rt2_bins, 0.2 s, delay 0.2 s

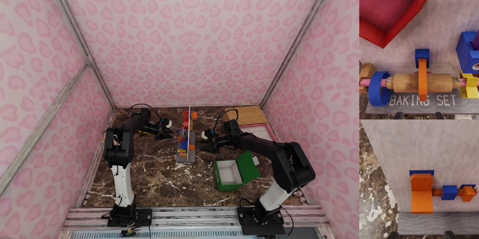R 313 -55 129, 7 89 -46, 100 -8 -1, 43. L 393 115 125, -5 -89 -45, -100 7 -2, 30. Camera -114 59 873, 64 1 -77, -1 -100 -2

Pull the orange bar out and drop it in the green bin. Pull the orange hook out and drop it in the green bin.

0 128 128 128 128 128 128 137 128 128 128 128 127 129 170
